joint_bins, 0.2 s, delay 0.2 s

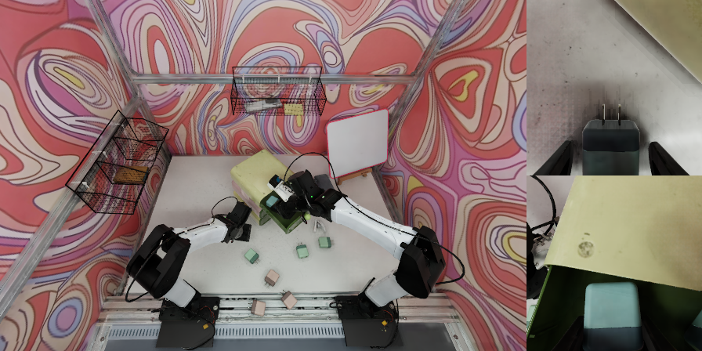R joints 40 89 71 -29 -8 -6, 310 -2 186, 41 56 -72, 78 -63 -4, 41. L joints -33 90 43 -22 -9 -23, 279 152 20, 39 -6 -92, -15 -99 -1, 63. Camera -129 53 883, 64 0 -77, -1 -100 0

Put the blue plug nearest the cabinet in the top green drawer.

128 128 128 128 128 128 78 128 128 128 128 128 128 170
